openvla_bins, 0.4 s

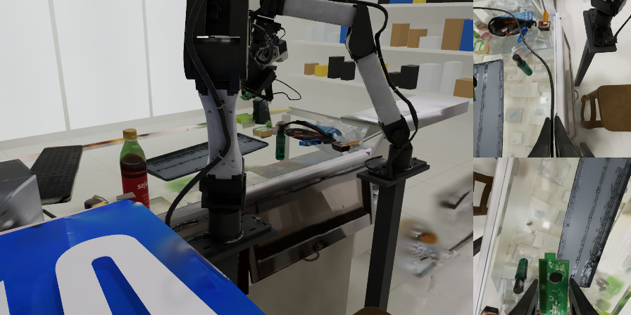R 36 -184 1157, -24 92 32, -83 -36 43, 27. L 78 -151 1020, 52 46 72, 61 39 -69, 3. Camera 425, 0 -94 -33

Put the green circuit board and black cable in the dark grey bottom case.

107 127 145 134 122 142 67 98 126 149 145 129 141 0
